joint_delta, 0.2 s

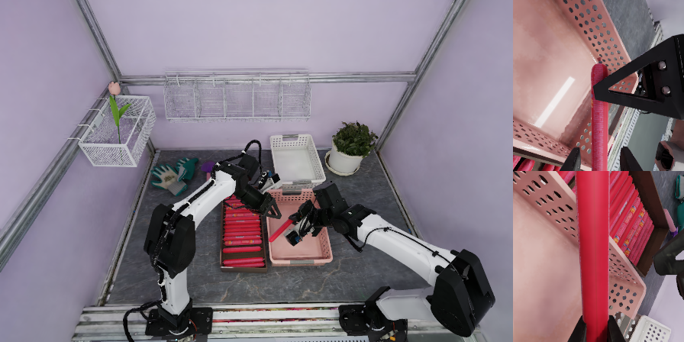R joints 33 78 53 -25 -18 -98, 277 -67 134, 35 59 -73, 56 50 66, 16. L joints -30 108 92 -61 48 3, 277 -3 167, -25 -72 -65, -52 -47 72, 31. Camera -113 67 870, 64 -1 -77, -2 -100 0

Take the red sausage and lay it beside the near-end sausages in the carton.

R492492504529488492493 L503469443551526456501
